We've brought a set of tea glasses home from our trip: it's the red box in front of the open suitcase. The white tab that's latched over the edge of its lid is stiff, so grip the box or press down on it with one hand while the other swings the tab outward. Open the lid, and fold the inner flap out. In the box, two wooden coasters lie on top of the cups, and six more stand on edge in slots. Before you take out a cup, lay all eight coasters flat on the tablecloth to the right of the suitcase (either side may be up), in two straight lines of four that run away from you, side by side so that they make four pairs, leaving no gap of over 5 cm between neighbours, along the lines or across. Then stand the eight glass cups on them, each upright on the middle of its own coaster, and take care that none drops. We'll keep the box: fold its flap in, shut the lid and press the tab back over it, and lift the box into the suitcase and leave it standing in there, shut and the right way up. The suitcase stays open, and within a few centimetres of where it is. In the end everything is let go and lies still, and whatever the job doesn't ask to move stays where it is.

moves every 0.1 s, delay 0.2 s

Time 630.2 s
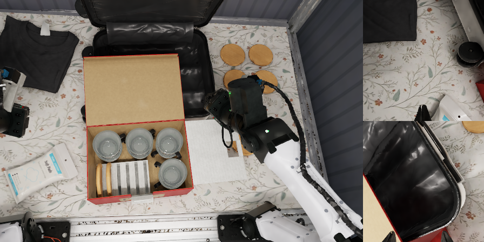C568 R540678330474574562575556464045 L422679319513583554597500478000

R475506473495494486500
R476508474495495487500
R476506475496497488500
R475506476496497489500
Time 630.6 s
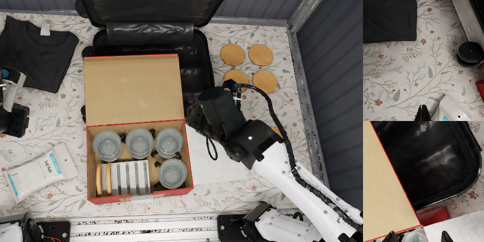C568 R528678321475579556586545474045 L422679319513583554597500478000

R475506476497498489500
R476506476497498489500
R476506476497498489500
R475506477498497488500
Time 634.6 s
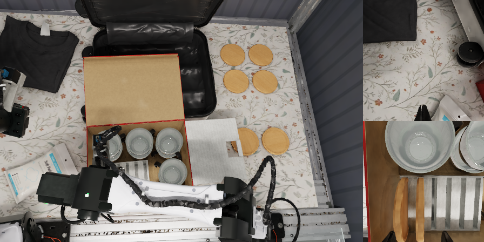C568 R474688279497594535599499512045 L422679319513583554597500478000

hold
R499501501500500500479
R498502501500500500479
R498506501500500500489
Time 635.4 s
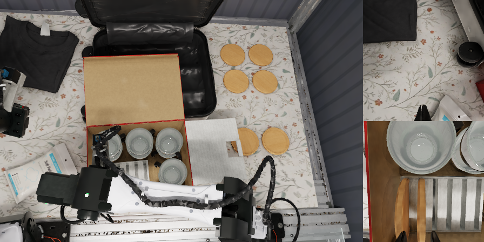C568 R473689280496594535599499512024 L422679319513583554597500478000

R499513500
R500513501
R502515500
R502514500
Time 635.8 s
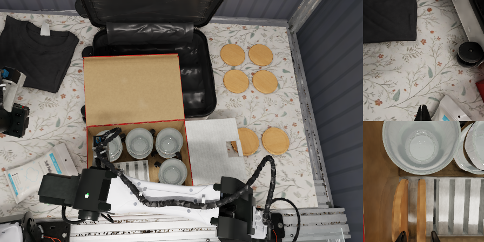C568 R474692280497594535599499512024 L422679319513583554597500478000

R501512500
R500508501
R500505501
R500502501
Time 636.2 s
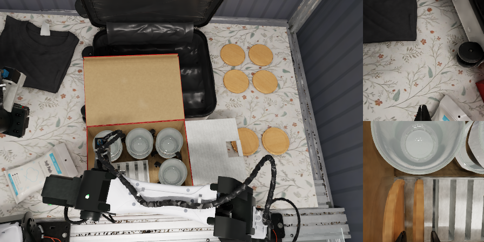C568 R474696280498594535599498512024 L422679319513583554597500478000

R501502500
R501502500
R501502500
hold
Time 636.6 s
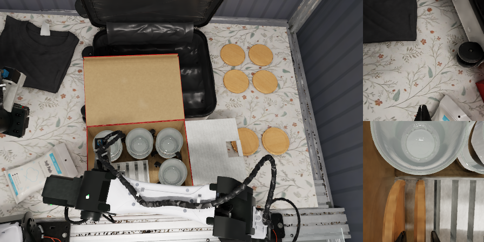C568 R474696280497594535599498512024 L422679319513583554597500478000

hold
R500498500
R500497500
R501497500
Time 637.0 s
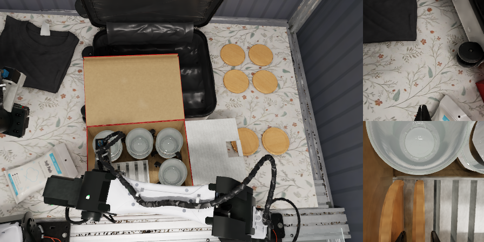C568 R474697280497594535599498512024 L422679319513583554597500478000

R501497499
R501498499
R500497499
R500497500
R500497500
R500497500
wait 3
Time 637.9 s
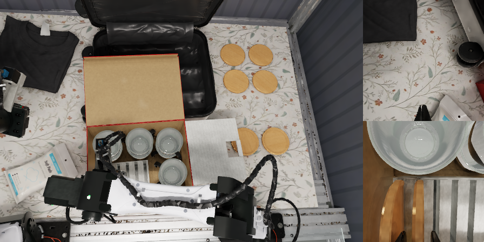C568 R474697280497594535599499512024 L422679319513583554597500478000

hold
R500501500500500500476
R500501500500500500476
R500501500500500500491
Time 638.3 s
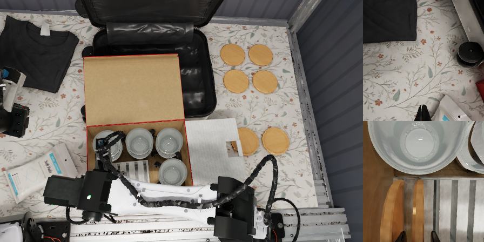C568 R474697280497594535599499512017 L422679319513583554597500478000

R501501500500500499494
R501501500500500499494
R501501500500500499494
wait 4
R501486500
R501472500
R505460502500500501494
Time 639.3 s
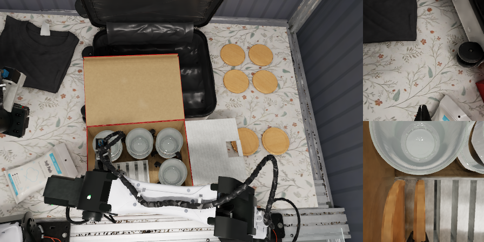C568 R474696280496593535599499512007 L422679319513583554597500478000

R510458504500500502494
R516459506499499503494
R519455508499499506494
R521453511499499508494
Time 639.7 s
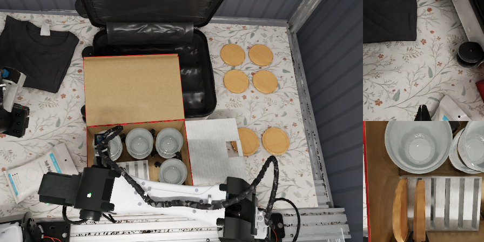C568 R475687280496593535599500512007 L422679319513583554597500478000

R521454510498499509494
R524464510499501510494
R527473511499503510494
R532485513501507511494
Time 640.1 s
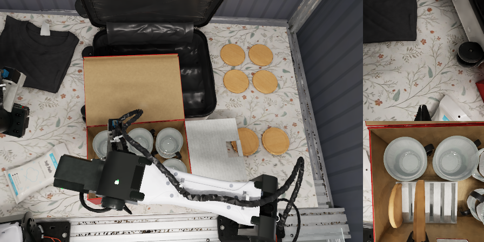C568 R483672284490593536599506511007 L422679319513583554597500478000

R531491515503510513494
R529495517504512514494
R525495520506514516494
R524494524507515516494
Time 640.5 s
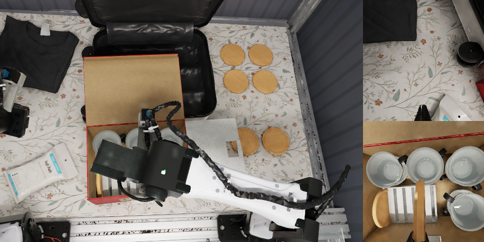C568 R497668288487592538599512504007 L422679319513583554597500478000

R525494525508515516494
R525493526509515516494
R526493526509515516494
R526493526509515516494
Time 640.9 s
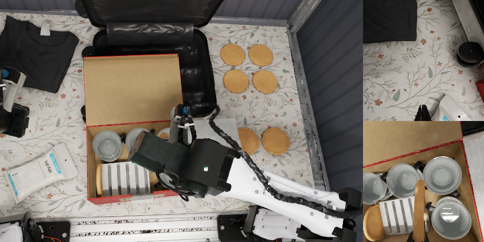C568 R510667294484588544597523490007 L422679319513583554597500478000

R526493527510515516494
R526494526510515516494
R526494526510515516494
R526493527510515516494
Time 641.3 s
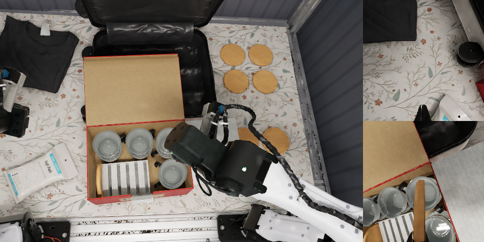C568 R523667300482584552591535476007 L422679319513583554597500478000

R526492527511514516494
R525493526511513516494
R524493525511512516494
R523493525510511516494
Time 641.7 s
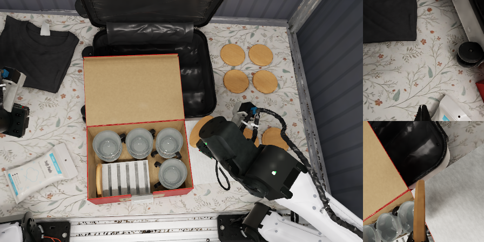C568 R537668306484577561580546463007 L422679319513583554597500478000

R522493526511510515494
R522495526511509515494
R521496527512508515494
R521497527512507515494
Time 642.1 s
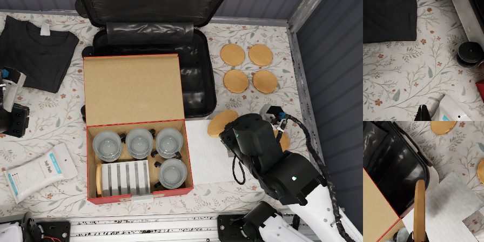C568 R551669311488572569567557452007 L422679319513583554597500478000

R520497528513506515494
R519498529514505514494
R519499530514504514494
R519499531515503513494
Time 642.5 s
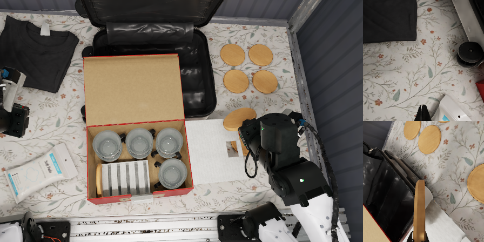C568 R564674316494568573551565444007 L422679319513583554597500478000

R520498532515503512494
R519498532516502511494
R520499532516502511494
R521502533516502510494
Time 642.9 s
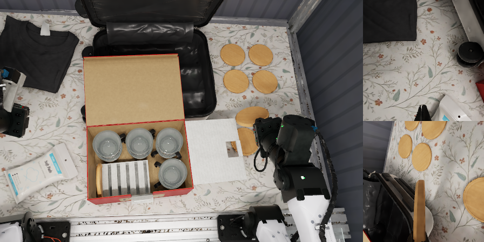C568 R575680320497564577535573441007 L422679319513583554597500478000

R522501533517502509494
R522501533518502508494
R523499533518503508494
R525498533518503507494
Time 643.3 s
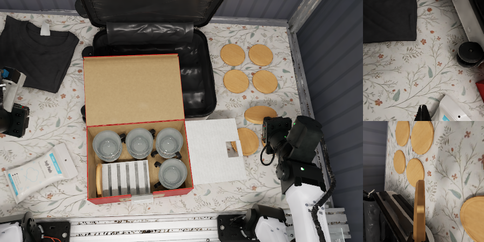C568 R585690325499563578521576439007 L422679319513583554597500478000

R527496534519504506494
R528497533519504506494
R528498532519504506494
R527499532519504505494
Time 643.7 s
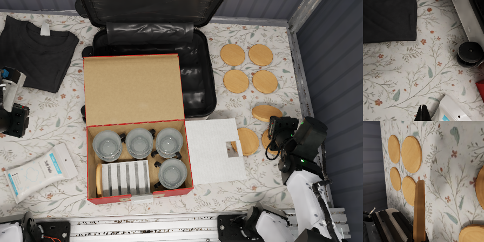C568 R594699330501560580508579440007 L422679319513583554597500478000

R524498531519504503494
R517491527518502501494
R510489525517500499494
R506489523516498497494
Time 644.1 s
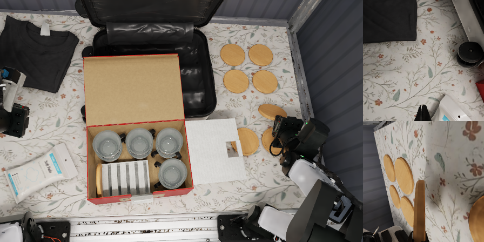C568 R603708335504558581495582442007 L422679319513583554597500478000

R504495520513497497494
R502496517511497497494
R501492516511496497494
R500490513510497497494
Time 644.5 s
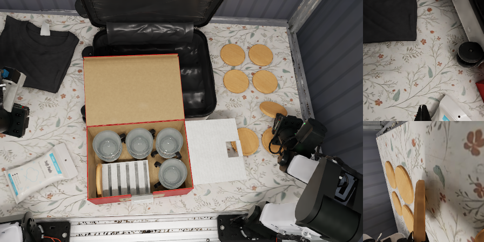C568 R605711338505554584493584446007 L422679319513583554597500478000

R500493511509497498494
R499495509508497498494
R499498508508497498494
R497500507507497498494
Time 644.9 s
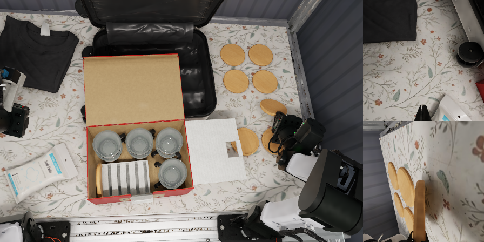C568 R606712340506551586494586449007 L422679319513583554597500478000

R497501506506497499494
R497500504504497499494
R497499503503497500494
R497499502503497500494
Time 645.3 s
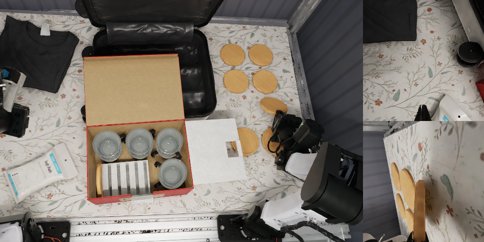C568 R606713342506548588495588452007 L422679319513583554597500478000

R496499502503497500494
R496499502503497500494
R496499502503497500494
R497499502502498500494
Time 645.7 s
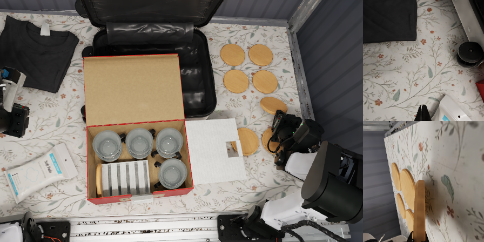C568 R606713342506547588495588453007 L422679319513583554597500478000

R498499501
R499498501
hold
hold
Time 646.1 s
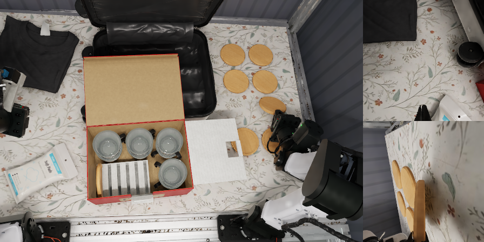C568 R605713342504546589496589454007 L422679319513583554597500478000

R501498501
R501498501
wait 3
R501498501
R501498501501500499539
R501499501501500499539
R501498501501500499527
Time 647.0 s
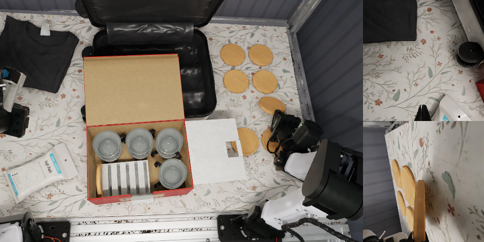C568 R605713342504546589496589454012 L422679319513583554597500478000

hold
hold
hold
hold
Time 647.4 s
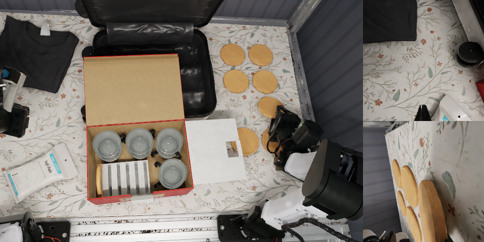C568 R605713342504546589496589454044 L422679319513583554597500478000

hold
R499500488
R498501475
R498489471
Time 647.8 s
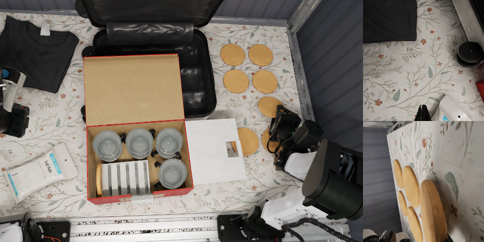C568 R605712342504545589497589455044 L422679319513583554597500478000

R498472477
R494459486
R488464485498498501500
R477479482491494501500
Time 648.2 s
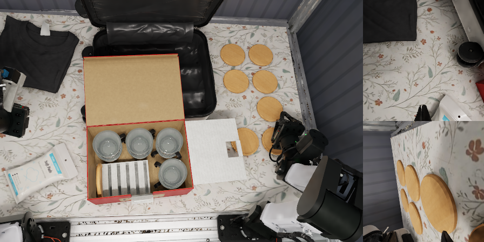C568 R606706335507542590498591458044 L422679319513583554597500478000

R471489482487490498500
R464493482486487495500
R459495482485485494500
R458495480485485493500
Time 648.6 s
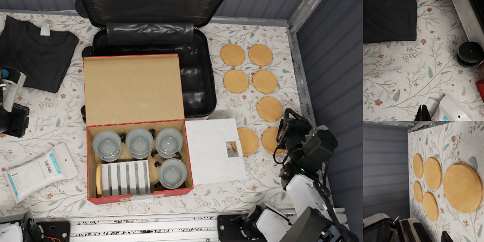C568 R601694331504541591505591459044 L422679319513583554597500478000

R460493480486486492500
R461492479486487491500
R462492478486488490500
R464491478486488490500
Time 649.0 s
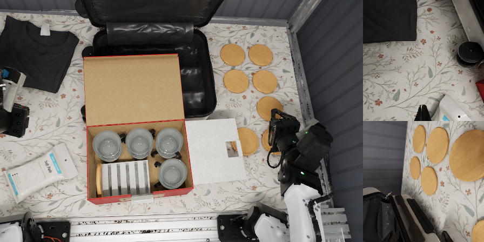C568 R588688327492548588521587455044 L422679319513583554597500478000

R466490477487489489500
R468490477487490489500
R468490476488490488500
R469491476488491488500
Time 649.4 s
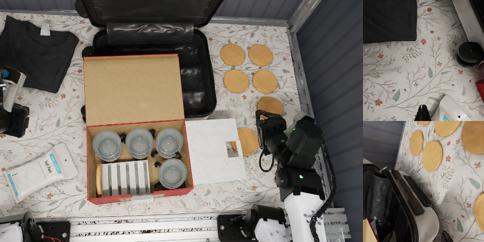C568 R574682323484555582538580453044 L422679319513583554597500478000

R470492476489491487500
R471492477489492487500
R472492477490493487500
R473494478490495487500
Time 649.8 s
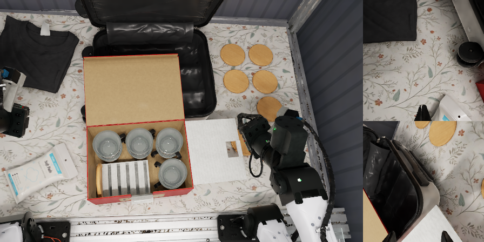C568 R560677317477563574555572457044 L422679319513583554597500478000

R474497479491495487500
R475499479491496487500
R476498481492497487500
R475498481493496487500
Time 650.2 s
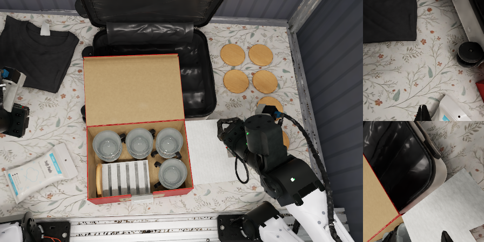C568 R546674311473570566569562462044 L422679319513583554597500478000

R476499482494496488500
R476501482495497488500
R476501482495497488500
R475502483496496488500
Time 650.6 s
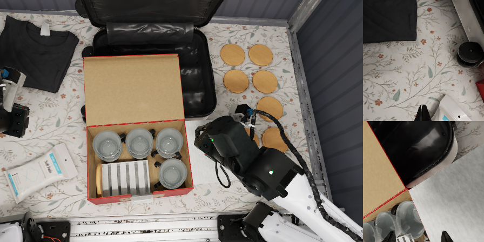C568 R533675306474578556580550468044 L422679319513583554597500478000

R475504484496496488500
R476506484496496488500
R475506484496496488500
R475505485496496488500
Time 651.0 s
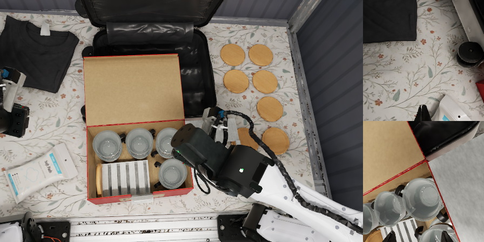C568 R519677300475583549588541475044 L422679319513583554597500478000

R475505485496495488500
R475505485497495488500
R475506484497494488500
R475507483496493487500
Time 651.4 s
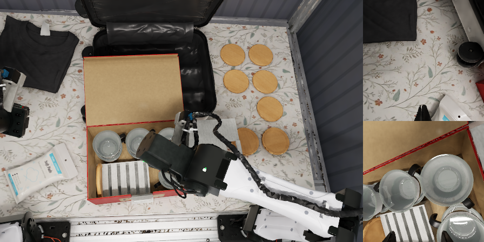C568 R506680295478588543593532482045 L422679319513583554597500478000

R476507483496493487500
R476507482496493487500
R476508480495492486500
R476508479494491486500
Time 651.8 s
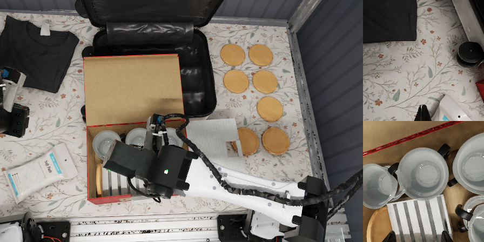C568 R493682291481590538597524490045 L422679319513583554597500478000

R476509479494490485500
R481509480494491485500
R487508481495492485500
R494507483495493486500
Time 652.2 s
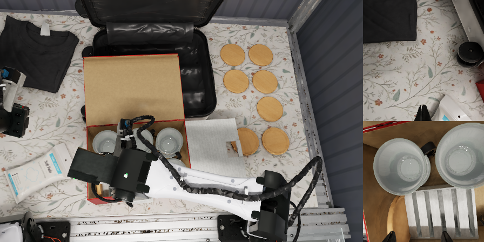C568 R478685287483593533598518500045 L422679319513583554597500478000

R505504486497495488500
R507504488497496488500
R508503489497497489500
R504503490497497489500
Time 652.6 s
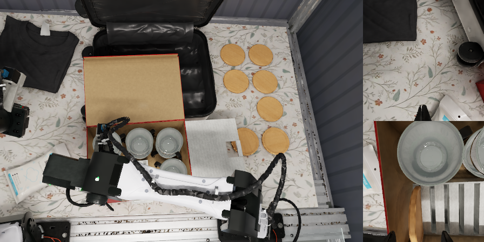C568 R471687283486595529599512506045 L422679319513583554597500478000

R506505489498497489500
R508504489498497489500
R509504489498497490500
R509503490498498490500
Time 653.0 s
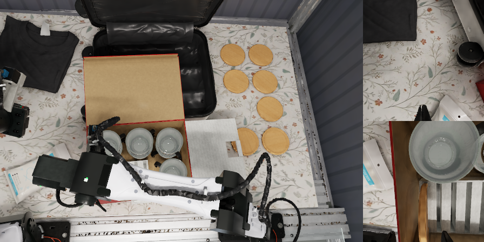C568 R467687282488595527599510509045 L422679319513583554597500478000

R509503491498498490500
R511503492498499490500
R515503493499499491500
R517502493499500491500
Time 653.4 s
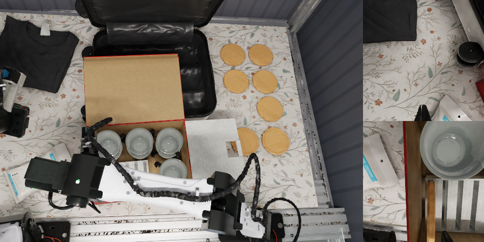C568 R464688281489596526599508512045 L422679319513583554597500478000

R517501494499500492500
R517501494499500492500
R516501494499500492500
R515501494499500492500
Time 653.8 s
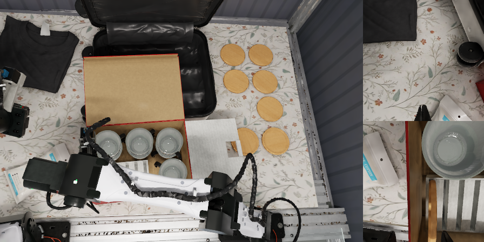C568 R464688281490596526599507512045 L422679319513583554597500478000

R512500496500500494500
R508500499500501496500
R505502500
R502501501
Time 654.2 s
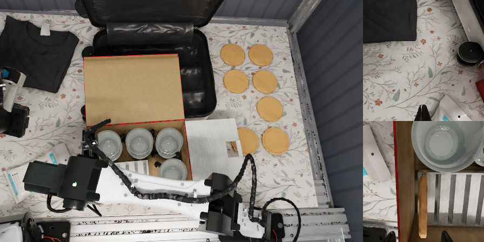C568 R467688279495597525599502513045 L422679319513583554597500478000

R500501502
R499500502
hold
R499499502
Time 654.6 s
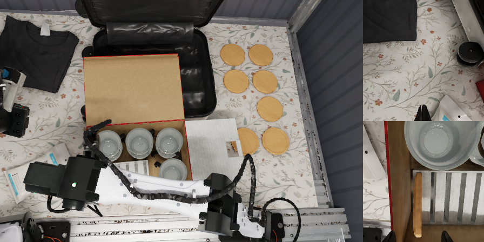C568 R468688279497597524599500513045 L422679319513583554597500478000

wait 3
R498501501501500500477
R496503501501500500477
R497507500500500500488
R498510500
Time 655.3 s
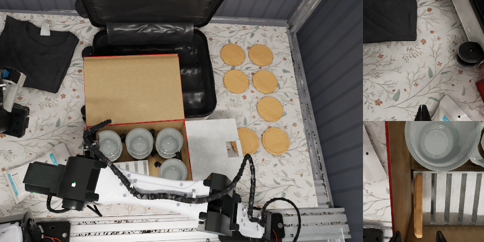C568 R468688279497597525599500512029 L422679319513583554597500478000

R499512499
R500514499
R500511499
R499508499
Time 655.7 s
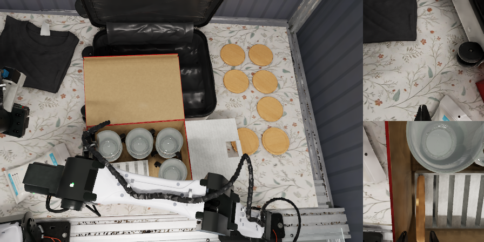C568 R468691279497597525599499512022 L422679319513583554597500478000

R500507499
R502508499
R502506499
R500503500500500503500
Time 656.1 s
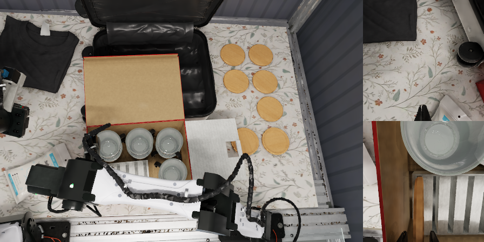C568 R468695279499597525599498512022 L422679319513583554597500478000

R498498500500500505500
R496494500500500506500
R496492500500500506500
R495491500500500506500
